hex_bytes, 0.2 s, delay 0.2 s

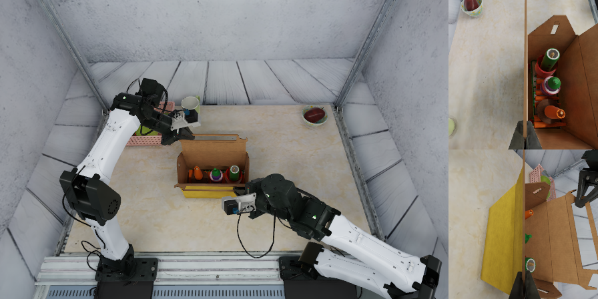R 26 698 319, -69 50 53, 1 -72 70, 2. L -120 672 498, 70 71 8, -1 11 -99, 2. Camera 950, -1 83 55, 100 2 0

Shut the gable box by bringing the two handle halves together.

7D68E98368FC7FE8F6FFF7D88578237E07FE7F4FFF
